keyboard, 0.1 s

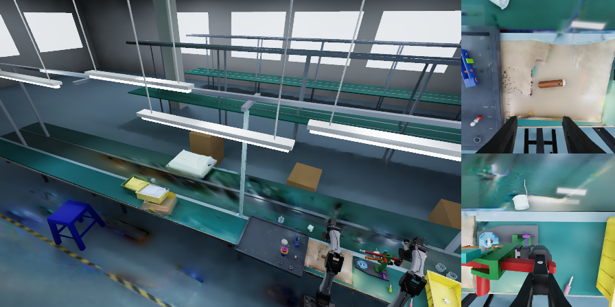R 1265 1506 924, 13 93 35, 92 2 -39, 16. L 778 1538 1083, 12 96 26, 92 -2 -39, 53. Camera 1754, 0 54 84, 100 0 0

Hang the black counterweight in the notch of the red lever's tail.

R> d1 f5 s1 x16
